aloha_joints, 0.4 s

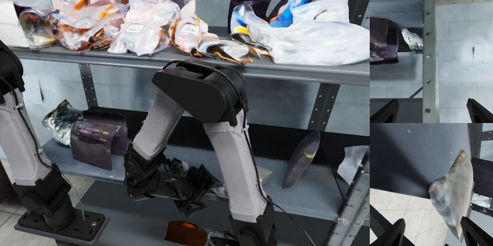R joints 72 111 49 -65 44 51, 156 -111 25, 52 -63 -58, 33 -48 81, 76. L joints 95 93 83 -87 55 -78, 110 509 229, 82 0 -58, 2 100 3, 92. Camera -329 -153 531, 84 19 -51, 22 -97 0
[1.665, 1.629, 1.452, -1.524, 0.966, -1.362, 1.00, 1.255, 1.929, 0.856, -1.135, 0.771, 0.891, 0.83]

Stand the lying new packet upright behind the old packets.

[1.665, 1.629, 1.452, -1.524, 0.966, -1.362, 1.00, 1.248, 1.968, 0.842, -1.261, 0.753, 0.912, 0.83]
